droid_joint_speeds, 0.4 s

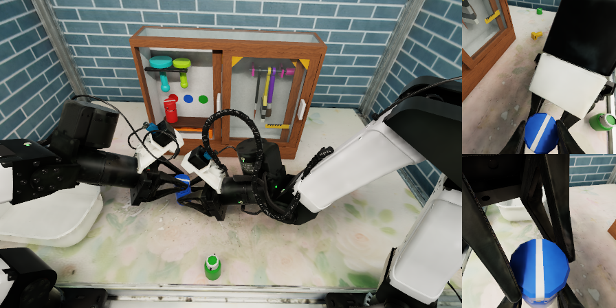R joints 52 99 33 45 -26 -10, 199 75 109, 16 93 -33, 99 -17 0, 34. L joints -30 56 28 -10 33 22, 199 84 153, 29 -80 -53, -94 -35 1, 33. Camera -118 -12 522, 74 -2 -68, 1 -100 3

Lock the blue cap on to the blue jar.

[0.00, 0.00, 0.00, 0.00, 0.00, 0.00, 1.00, 0.03, 0.01, -0.15, 0.23, 0.07, -0.01, 1.00]
